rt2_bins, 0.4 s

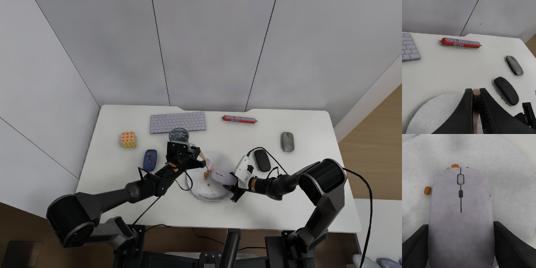R 232 -71 60, 36 64 -68, 87 -49 0, 56. L 287 66 226, 73 -54 -41, -36 -82 45, 5. Camera -109 46 1029, 50 1 -86, 2 -100 0

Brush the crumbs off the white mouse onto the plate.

0 128 128 128 128 128 128 217 128 128 128 128 128 128 255
